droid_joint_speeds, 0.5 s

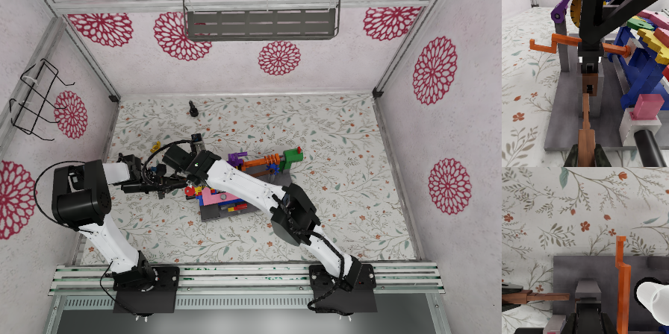R joints 59 135 126 -60 21 44, 329 126 130, 49 9 -87, 19 -98 0, 14. L joints 13 117 54 -36 74 98, 316 211 63, 18 -95 -27, -98 -19 0, 11. Camera -42 -35 905, 44 1 -90, -1 -100 -2

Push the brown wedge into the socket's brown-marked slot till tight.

[0.00, -0.01, -0.15, 0.15, 0.00, 0.00, 1.00, 0.00, 0.00, 0.00, 0.00, 0.00, 0.00, 1.00]
